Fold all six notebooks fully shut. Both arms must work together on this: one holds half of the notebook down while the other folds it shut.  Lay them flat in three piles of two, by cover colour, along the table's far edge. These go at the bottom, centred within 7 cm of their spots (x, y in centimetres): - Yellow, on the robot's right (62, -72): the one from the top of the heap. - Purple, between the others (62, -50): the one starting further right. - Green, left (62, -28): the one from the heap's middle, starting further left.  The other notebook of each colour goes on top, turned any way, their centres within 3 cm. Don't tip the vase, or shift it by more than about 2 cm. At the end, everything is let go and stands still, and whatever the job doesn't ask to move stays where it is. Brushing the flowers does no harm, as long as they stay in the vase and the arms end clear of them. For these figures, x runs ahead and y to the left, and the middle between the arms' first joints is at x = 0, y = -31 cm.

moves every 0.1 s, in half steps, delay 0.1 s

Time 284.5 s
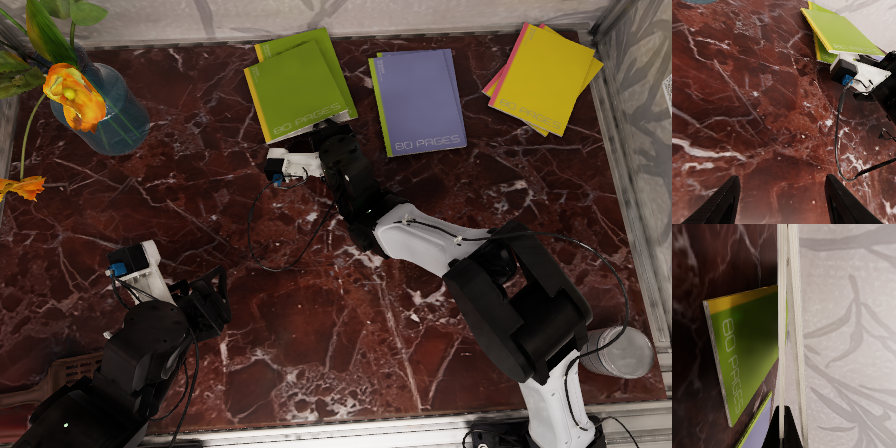C574 R494673347468529590488404526002 L454658274513566574588457523062

R540470541515526511499
R540470541515526511499
R540470541515526511499
R538468536515524509499
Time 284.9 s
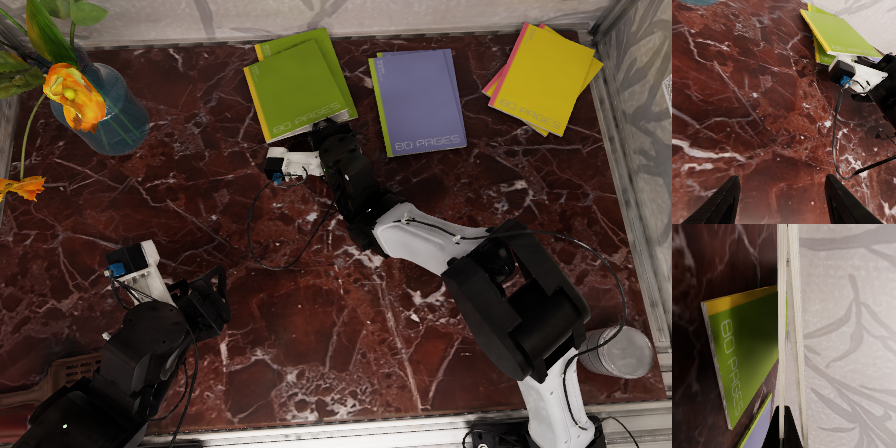C574 R494673348468528591489404526002 L454658275513566574587457523062

R536466530514522507499
R529466524514520507499
R519466517512516507499
R505466510512510507499
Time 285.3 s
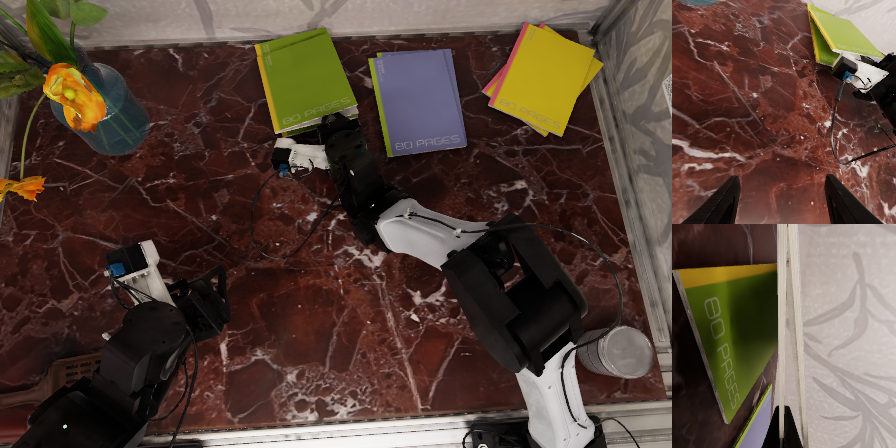C574 R500674351476526593491404525002 L454658275513566574587457523062

R496466506510504507499
R490468503510500507499
R488476501506498506499
R490484497504496504499
